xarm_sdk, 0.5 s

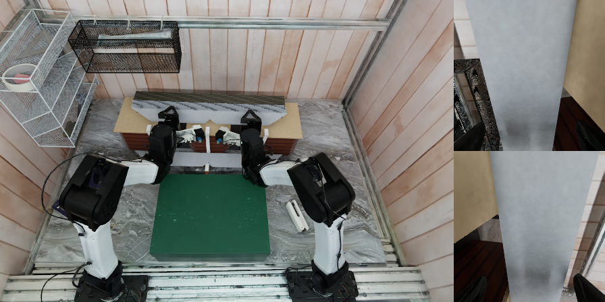R 503 -114 153, 98 -6 -16, 16 0 99, 90. L 520 154 157, 98 -5 -17, -17 2 -99, 89. Camera -123 -11 898, 56 -2 -83, -2 -100 1
right.set_servo_cartesian([503.5, -114.4, 153.2, 99.5, 0.8, 86.7])
right.set_gripper_position(842)
left.set_servo_cartesian([519.8, 154.0, 157.1, -99.7, 0.7, -93.2])
left.set_gripper_position(836)

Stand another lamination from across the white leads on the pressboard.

right.set_servo_cartesian([467.0, -110.6, 167.2, 107.8, 0.4, 86.9])
right.set_gripper_position(840)
left.set_servo_cartesian([482.4, 157.5, 168.2, -108.8, 0.7, -93.5])
left.set_gripper_position(843)
